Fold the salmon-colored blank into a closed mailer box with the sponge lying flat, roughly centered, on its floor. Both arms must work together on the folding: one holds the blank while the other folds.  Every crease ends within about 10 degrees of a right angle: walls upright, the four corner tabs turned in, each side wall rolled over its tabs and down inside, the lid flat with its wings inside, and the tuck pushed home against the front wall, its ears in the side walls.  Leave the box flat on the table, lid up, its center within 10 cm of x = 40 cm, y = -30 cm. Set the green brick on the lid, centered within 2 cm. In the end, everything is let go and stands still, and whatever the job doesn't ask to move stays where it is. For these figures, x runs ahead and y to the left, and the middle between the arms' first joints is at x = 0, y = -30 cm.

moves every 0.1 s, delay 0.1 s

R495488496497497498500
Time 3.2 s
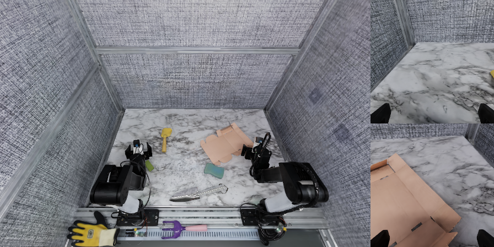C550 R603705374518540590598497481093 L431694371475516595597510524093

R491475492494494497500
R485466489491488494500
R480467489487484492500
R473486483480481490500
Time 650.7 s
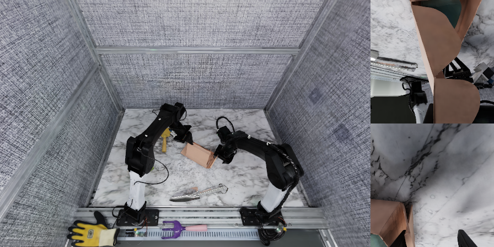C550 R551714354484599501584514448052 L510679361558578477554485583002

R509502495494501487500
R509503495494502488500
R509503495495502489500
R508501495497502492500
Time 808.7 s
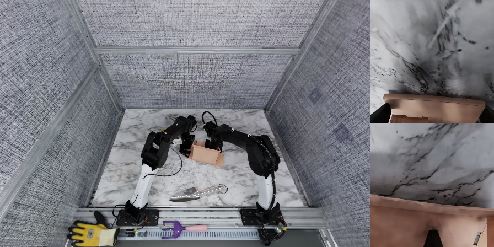C550 R539718369489599506597512481000 L507718372518597487526508596092

R505512492496500498500 L501496501
R504512492496500498500 L500498499
R504512492496500498500
R505513492496500498500 L500500498
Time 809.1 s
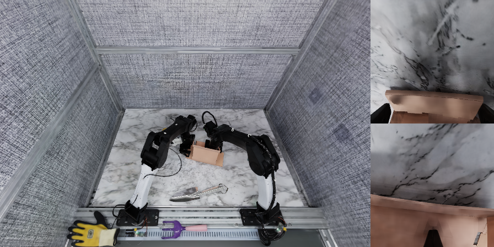C550 R539718369489599506597512481000 L507717372519597488526507596092

R505513492496500498500 L499501497
R505513492496500498500 L499502497
R505512492496500498500 L500502499
R505512492496500498500
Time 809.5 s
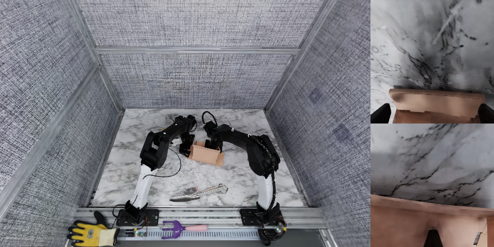C550 R539718369489599506597512481000 L506716371519597488526507596092

R505513492496500498500
R504512492496500498500 L501502500
R505512492496500498500
R505513492496500498500
R505513492496500498500
R505513492496500498500
R505513492496500498500
R504512492496500498500
R504512492496500498500
R505512492496500498500
R505512492496500498500 L500502500
R505512492496500498500 L500503500
R505512492496500498500 L500503500
R505513492496500498500 L501503500501500500500
R505513492496500498500 L500503500502500499500
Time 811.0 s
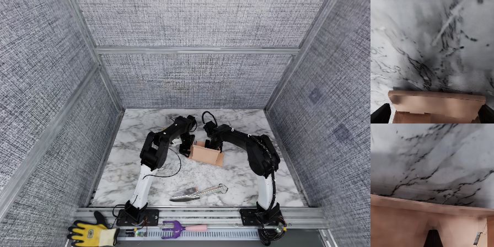C550 R539718369489599506597512481000 L506717371519597488526507596092

R505512492496500498500 L500502500
R504512492496500498500 L501500500503500499500
R505512492496500498500 L500499500503500500500
R504512492496500498500 L500500500503500500500
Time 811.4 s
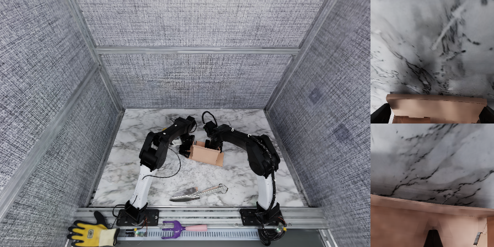C550 R539718369489599506597512481000 L506718371520597490526504597092

R505513492496500498500 L500500500503500500500
R505512492496500498500
R504512492496500498500
R504512492496500498500
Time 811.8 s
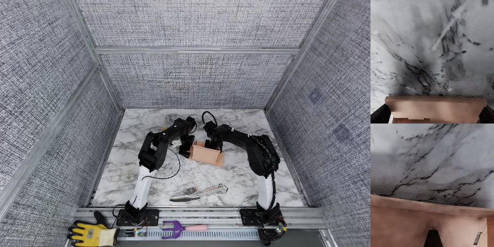C550 R539718369489599506597512481000 L506718371520598492526502597092

R505512492496500498500
R505512492496500498500
R504512492496500498500
R505512492496500498500
R505513492496500498500
R505513492496500498500
R504512492496500498500
R504512492496500498500
R505512492496500498500
R505512492496500498500
R505512492496500498500
R505512492496500498500
R505513492496500498500
R505512492496500498500
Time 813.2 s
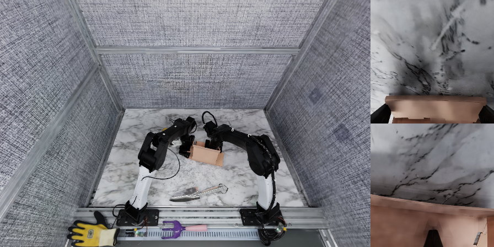C550 R539718369489599506597512481000 L506718371520598493526502597092

R505512492496500498500
R505512492496500498500
R505513492496500498500
R505513492496500498500
R505513492496500498500
R505512492496500498500
R504512492496500498500
R505513492496500498500
R505512492496500498500
R505512492496500498500
R505512492496500498500
R505512492496500498500
R505512492496500498500
R505513492496500498500
R505513492496500498500
R505513492496500498500
R505512492496500498500
R505512492496500498500
R505512492496500498500
R505512492496500498500
R505513492496500498500
R505512492496500498500
R505512492496500498500
R505512492496500498500
R505512492496500498500
R505513492496500498500
R505513492496500498500
R505513492496500498500
R505512492496500498500
R505513492496500498500
R505512492496500498500
R505513492495500498500
R505513492496500498500
R505512492496500498500
R505512492496500498500
R505512492496500498500
R505512492496500498500
R505512492496500498500
R505513492496500498500
R505512492496500498500
R505513492495500498500
R505513492496500498500
R504512492496500498500
R505512492496500498500
R505512492496500498500
R505513492496500498500
R504513492496500498500
R505513492495500498500 L499499501500500499500
R505512492496500498500 L498497501500500498500
R504512492496500498500 L497496501500500497500
R505512492496500498500 L497494501499500496500
R505513492496500498500 L496493500499500495500
R505513492496500498500 L495492501499500494500
R505513492496500498500 L493492501499501495500
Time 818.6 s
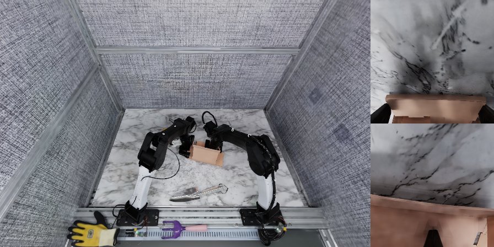C550 R539718369489599506597512481000 L506718371523597492525502597092

R505512492496500498500 L492492501500501495500
R505513492496500498500 L493492501500501496500
R505512492496500498500 L494492501501501497500
R505512492496500498500 L495493501
